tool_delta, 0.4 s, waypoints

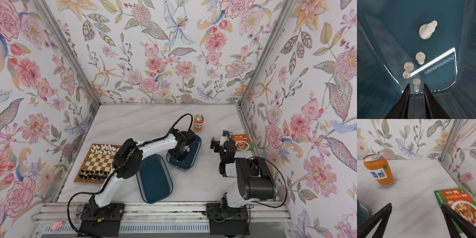R 267 793 490, 10 34 94, 100 -4 -9, 95. L 5 853 391, 1 100 4, 81 1 -59, 26. Camera 882, 1 77 63, 100 -1 0

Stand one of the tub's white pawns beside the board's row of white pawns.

R500500500500500500500 L497502499498500500499
